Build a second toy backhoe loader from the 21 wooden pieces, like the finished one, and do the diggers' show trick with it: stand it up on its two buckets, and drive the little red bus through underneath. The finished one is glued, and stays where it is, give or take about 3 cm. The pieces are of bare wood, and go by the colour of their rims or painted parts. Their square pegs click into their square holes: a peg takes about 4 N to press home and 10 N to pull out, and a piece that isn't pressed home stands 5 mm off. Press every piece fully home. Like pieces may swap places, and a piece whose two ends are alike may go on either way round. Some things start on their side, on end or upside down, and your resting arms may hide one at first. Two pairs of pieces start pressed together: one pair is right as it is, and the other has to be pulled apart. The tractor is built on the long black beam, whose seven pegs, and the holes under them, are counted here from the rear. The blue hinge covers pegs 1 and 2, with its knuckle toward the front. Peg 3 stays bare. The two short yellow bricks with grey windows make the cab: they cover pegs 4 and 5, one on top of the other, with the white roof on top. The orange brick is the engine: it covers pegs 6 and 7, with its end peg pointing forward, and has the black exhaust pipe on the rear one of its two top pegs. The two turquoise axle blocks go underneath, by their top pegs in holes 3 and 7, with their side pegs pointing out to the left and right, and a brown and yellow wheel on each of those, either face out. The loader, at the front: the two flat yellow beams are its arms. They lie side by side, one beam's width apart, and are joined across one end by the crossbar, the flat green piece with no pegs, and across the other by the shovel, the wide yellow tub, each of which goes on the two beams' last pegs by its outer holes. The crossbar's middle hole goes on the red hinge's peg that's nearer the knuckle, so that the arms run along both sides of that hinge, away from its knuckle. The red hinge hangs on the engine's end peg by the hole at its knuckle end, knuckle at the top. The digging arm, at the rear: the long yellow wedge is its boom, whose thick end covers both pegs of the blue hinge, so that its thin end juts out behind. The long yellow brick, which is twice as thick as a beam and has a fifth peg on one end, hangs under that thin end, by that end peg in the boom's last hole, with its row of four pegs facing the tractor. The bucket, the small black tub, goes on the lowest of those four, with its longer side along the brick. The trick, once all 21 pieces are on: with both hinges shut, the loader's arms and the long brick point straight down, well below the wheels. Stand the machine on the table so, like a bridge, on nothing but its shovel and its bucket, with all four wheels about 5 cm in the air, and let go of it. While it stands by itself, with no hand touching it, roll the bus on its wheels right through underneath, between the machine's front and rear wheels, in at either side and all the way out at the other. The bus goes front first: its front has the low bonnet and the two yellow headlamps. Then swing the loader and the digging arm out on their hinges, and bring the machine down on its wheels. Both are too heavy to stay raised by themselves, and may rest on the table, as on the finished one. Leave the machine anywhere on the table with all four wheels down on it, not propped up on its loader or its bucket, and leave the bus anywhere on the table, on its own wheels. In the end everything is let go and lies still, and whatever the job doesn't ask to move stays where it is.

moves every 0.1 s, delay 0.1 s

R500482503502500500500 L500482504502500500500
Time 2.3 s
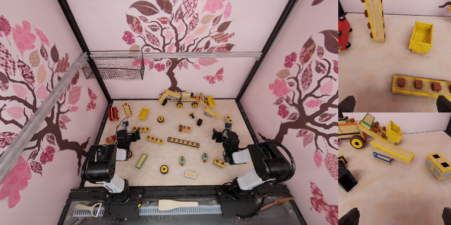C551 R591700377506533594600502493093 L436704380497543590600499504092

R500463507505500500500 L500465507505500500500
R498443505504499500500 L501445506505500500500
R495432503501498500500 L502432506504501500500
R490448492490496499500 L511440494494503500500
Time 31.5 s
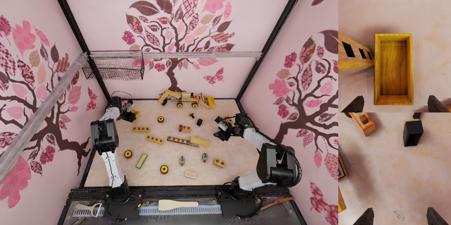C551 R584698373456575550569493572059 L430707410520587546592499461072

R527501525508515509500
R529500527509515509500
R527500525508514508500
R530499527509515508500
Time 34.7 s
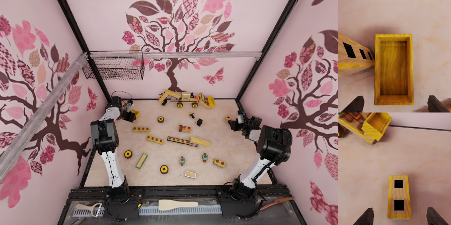C551 R619704400481549585597499523059 L430706410520587546592499461072

L501504502
L501507504500499501500
L502510510501499501500
L503511518503499501500
L504512520504499501500
L504511519504499501500
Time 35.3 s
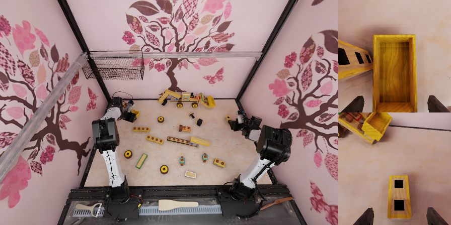C551 R619704400481549585597499523059 L431711413520587545592500460072

L503510515503498501500
L502508511
L501507507502498500500
L501506505
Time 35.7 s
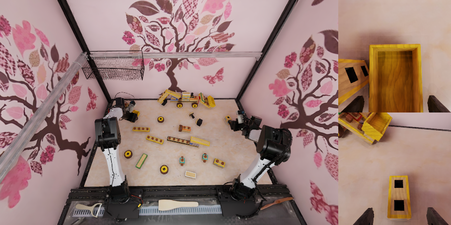C551 R619704400481549585597499523059 L431714416519587546592501460072

L502508502500498500500
L502510499499498499500
L502508498
L502507499
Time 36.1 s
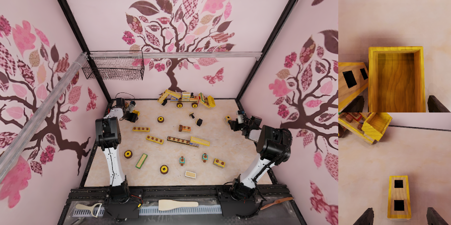C551 R619704400481549585597499523059 L431715416519587546592501460072

L502506499
L502507499
L502507499
L502507499
L502507499
L502506499
L502506498
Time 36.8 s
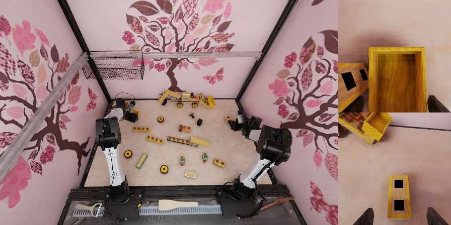C551 R619704400481549585597499523059 L431716417519586547592500461072

L502506497499499500466
L501505497498500500466
L500502498499500500481
L499502498499500500487
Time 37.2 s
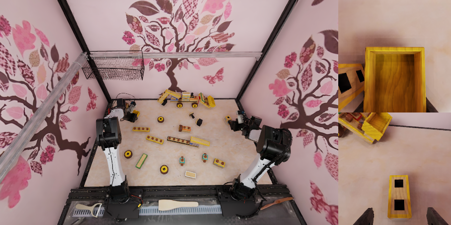C551 R619704400481549585597499523059 L432717416519586547592500462051

L499502498499500501487
L499502499499500501487
L499502499
L499502499
L499502499
L499502499
L499502499
hold
L500502499
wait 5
R502497497 L503487502502500500490
R504494493 L506472505504500500490
R505492490501501499500 L508460508506500500490
R501494495 L516456498505500500490
R499497500501500499500 L525451488504500499490
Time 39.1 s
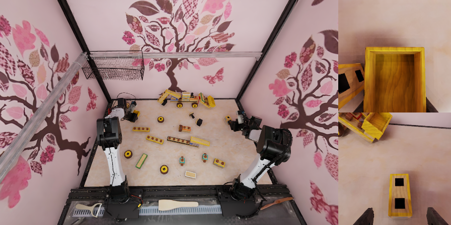C551 R619703399481549585597499523059 L433716416517588545592502462051

R497503503 L528449483504500498490
R499503502 L530451480505499497490
R500503502 L530457479506498497490
R501503502 L531464476506497497490
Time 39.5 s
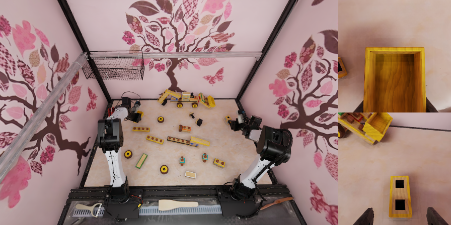C551 R618703399480549585597499523059 L443710408517590541592501460051

R501503502 L523468486507497497490
R501503501 L524467489509497497490
R501503501 L525467490510496497490
R501502501 L530469483510496497490
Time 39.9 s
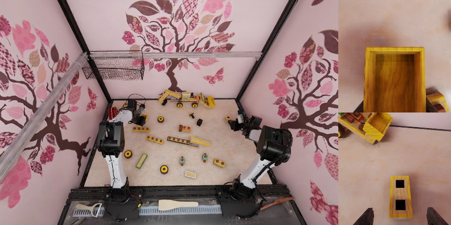C551 R618704399480549585597499523059 L451710399515591538592500461051

R501501501 L524468492511497496490
L526468494511497496490
L526470493511496496490
L530473486511496496490
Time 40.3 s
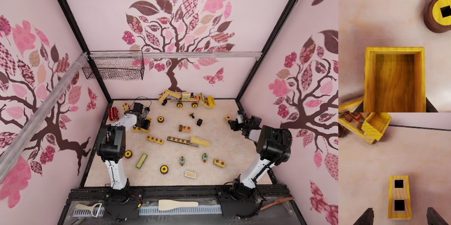C551 R619704400481549585597498522059 L460709392514591538593501462051

L525472491511497495490
L526472493511497494490
L527472493512496494490
L532473486511495494490
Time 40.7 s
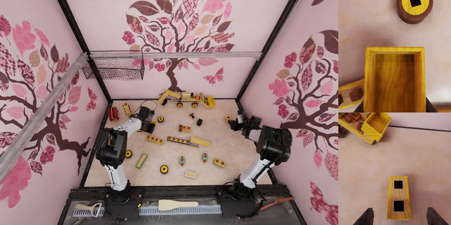C551 R619704400481549585597498522059 L468709385514591539592502462051

L526473491510496494490
L528472492511496493490
L527473491511495493490
L531475485511495493490
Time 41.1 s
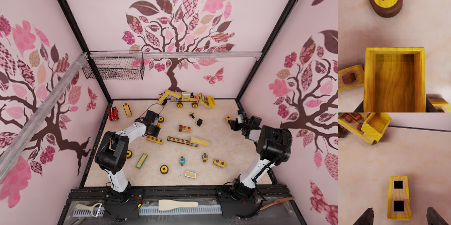C551 R619704400481549585597498522059 L477709378514591540593503462051

L526474492510496493490
L524474495510496492490
L521475497510495492490
L519477495510495492490
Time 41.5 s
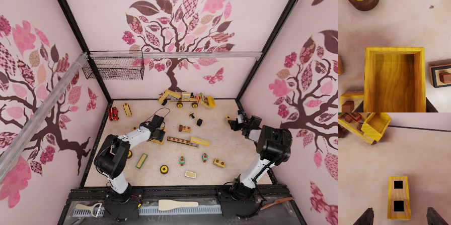C551 R619704400481549585597498522059 L485708371513590542593503464051

L516483498509496492490
L510487504508497492490
L505489509507496493490
L504490510507497493490
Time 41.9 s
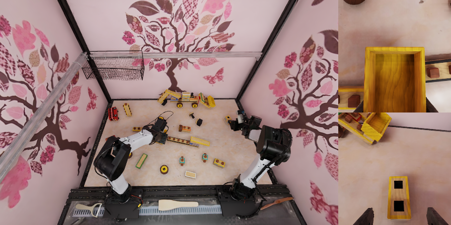C551 R619704400481549585597498522059 L488709367514589543593503465052

L504492510506498494490
L503494509506498494490
L503494507505499495490
L503494506504499495490
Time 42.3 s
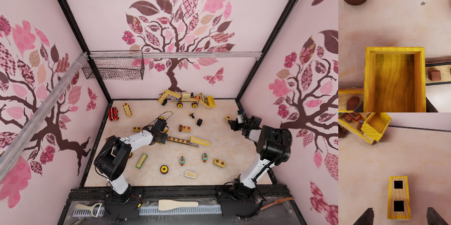C551 R619704400481549585597498522059 L488710368514589544594503465052

L504493505504499495490
L504493505504499495490
L504493504504499496490
L503493505503499496490
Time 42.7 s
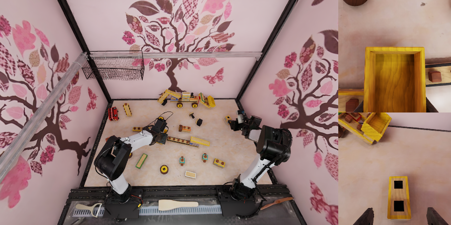C551 R619704400481549585597498522059 L488710368514588545594503465052

L503494504503499496490
L504494504503499496490
L504494504503499496490
L504494504503499496490
L503494504503499496490
L503494504503500496490
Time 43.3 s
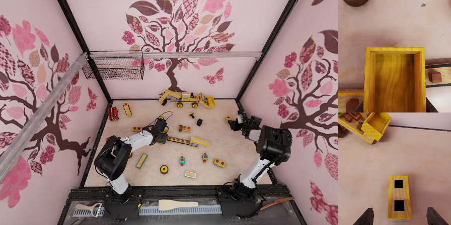C551 R619704400481549585597498522059 L489710368514588545594503466052

L503494503503500496490
L503494503502500496490
L503494502502500497490
L502494501501500497490
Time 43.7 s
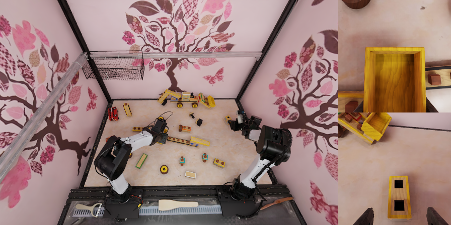C551 R619704400481549585597498522059 L489710369515587547594502466052

L502494501
L502495501
L502495500
L501495501
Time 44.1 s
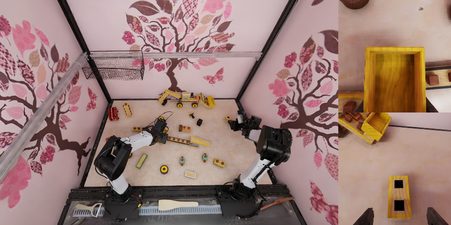C551 R619704400481549585597498522059 L490710369516587547594501466052

L500495501
L500497501
hold
hold
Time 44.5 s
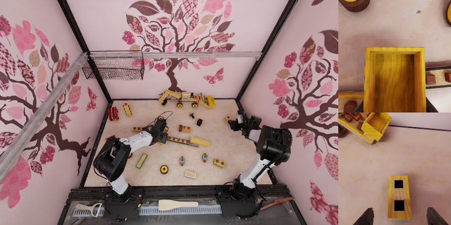C551 R619704400481549585597498522059 L490709369517586547594500466052

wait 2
L501500500
L501501500
L501502500500501500490
L500502500
L500502500
L501503500
L501503500
L500503500
L500503500
L500504499
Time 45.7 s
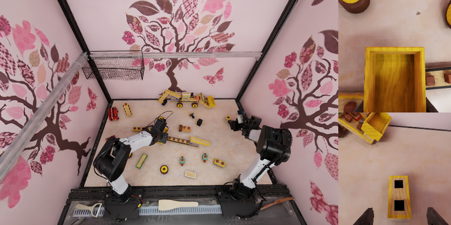C551 R619704400481549585597498522059 L490709369518586548594500466052

L500504499
L500504499
L500504499
L500504500
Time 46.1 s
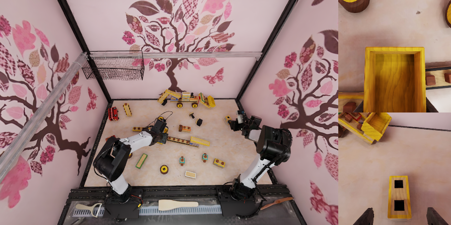C551 R619704400481549585597498522059 L490709369518586548594500466052

L499504500
L499504500
L499505499
L500504499
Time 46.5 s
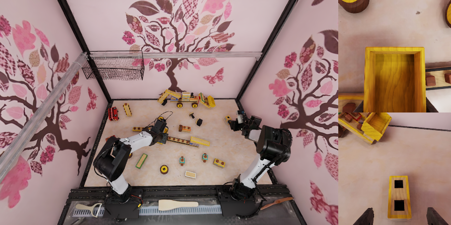C551 R619704400481549585597498522059 L490710369518586548594500465052

L500503499
hold
L500501500
L500502500
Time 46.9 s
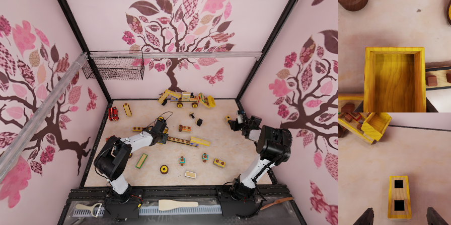C551 R619704400481549585597498522059 L490710369518586548594500465052

L500502500
L499503500
L499503500
L498508499499500501490
L496512498498499502490
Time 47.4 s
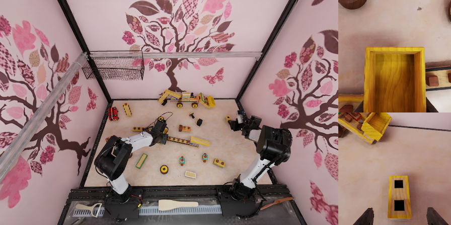C551 R619704400481549585597498522059 L490712369517586547594500465052

L494515494496499503490
L492519489494500504490
L492517489494500503490
L492515489494500503490
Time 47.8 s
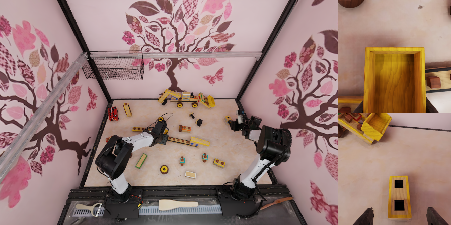C551 R619704400481549585597498522059 L490713369517587547594500465052

L492514489495500503490
L492514490495499503490
L492514490495499503490
L492514490494499504490
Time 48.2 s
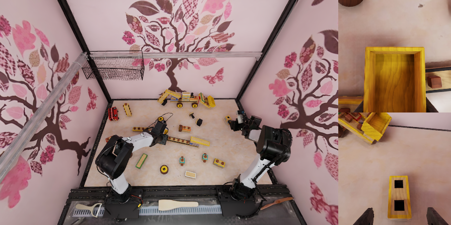C551 R619704400481549585597498522059 L490713369517586547594500465052

L492514490494499504490
L492514490494499503490
L493514489494500503490
L493514489494500503490
L492514490494499504490
L492514490494499504490
L496505497498499502490
L500496503501499499490
L500494502
L500493502
L499493502
L499493502
L499493502
L499493502
L499493502
L499493502
L499493501
L500493501
L500493502
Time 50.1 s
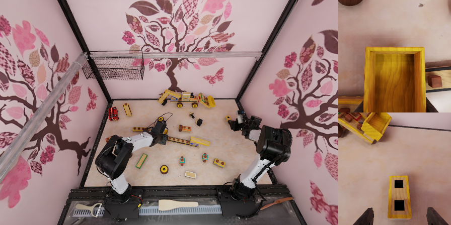C551 R619704400481549585597498522059 L490713369517587547594500465052

L502493503
L503494504
L503495504
L502496503
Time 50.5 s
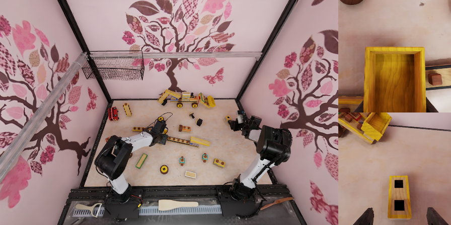C551 R619704400481549585597498522059 L489712369517587546594500465052

L502498502
L502498502
L502499502
L502499502
L501499502
L501499502
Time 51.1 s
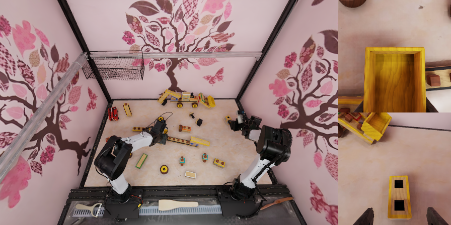C551 R619704400481549585597498522059 L490711369518586547594500466052

hold
hold
hold
hold
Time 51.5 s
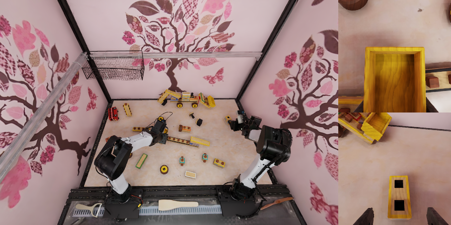C551 R619704400481549585597498522059 L490711369518586548594499466052

hold
R502497497 L502486503502500500490
R504495493 L504472506504500498490
R506492491 L505461509505500497490
R502493496 L487472507503496498490
R501492503503499499500 L469490504499493501490
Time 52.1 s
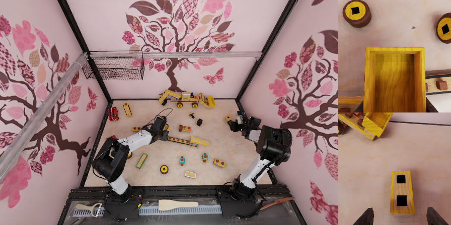C551 R618706398481551584598501522059 L492700373522581554594498466052

R499493508504499499500 L456508499495490504490
R500492508504499499500 L451514499493489504490
R502492507504499499500 L452515499493490504490
R502492507504499499500 L452514500494490504490
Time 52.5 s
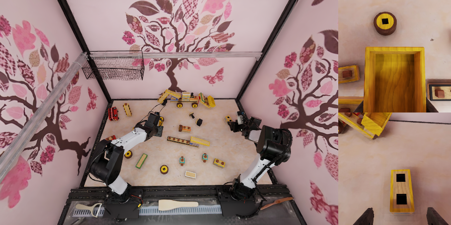C551 R618706398481551584598501522059 L479699378514582556598498478052

R502492507504499499500 L465513496495493503490
R502491507504499499500 L470514495495495503490
R502491507504499499500 L473515495495496503490
R502491506504500498500 L473515496495496503490
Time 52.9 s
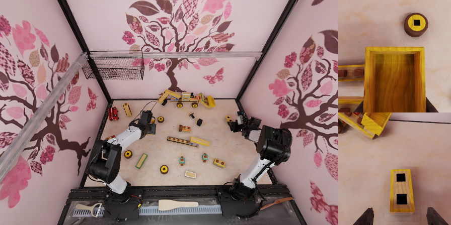C551 R618706399480551584597501523059 L469699381508582556599498488052

R502492505503500499500 L478515495494498503490
R501495503 L487521492494500503490
R501497502 L495525490494502502490
L497528489494502502490
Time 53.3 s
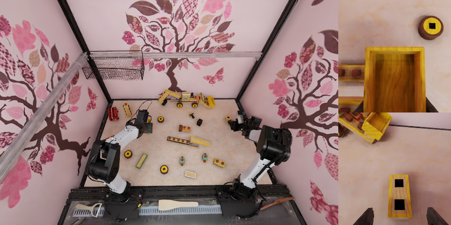C551 R619704400481548585597499523059 L464699382506582556600499492052

L497530489494502502490
L497530490494502502490
L497528490494502502490
L496527489493502502490
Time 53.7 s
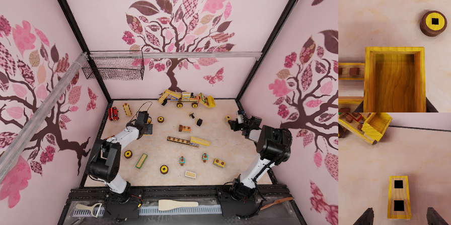C551 R619704400481548585597499523059 L464702381505583556600499492052

L496524489493502502490
L496523489494502502490
L495522490494502502490
L495522490494501502490
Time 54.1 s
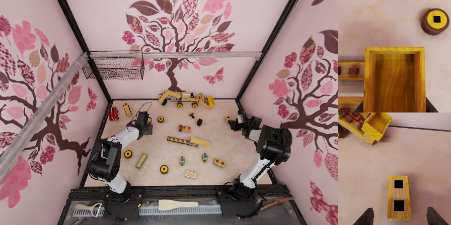C551 R619704400481548585597499523059 L463703381505583555600499492052

L495521490494501502490
L495521490494501502490
L496521490494501502490
L496521490494501502490
L496522490494502502490
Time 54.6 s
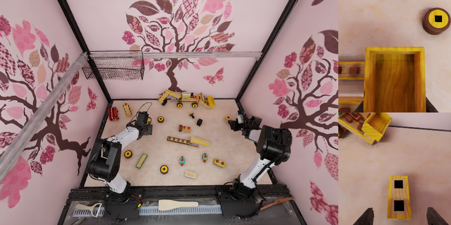C551 R619704400481548585597499523059 L463704381505583555600499492052

L496519491494502501490
L498511494496501501490
L500503498
hold
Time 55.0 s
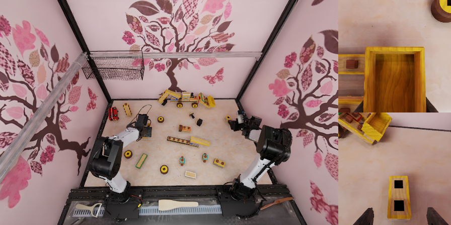C551 R619704400481548585597499523059 L461709379503586551600501492052

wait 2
L500500499
L499501499
L499503499
L500503499
L500503499
L500503499
L499503499
L500502499
L500501500
L500500501
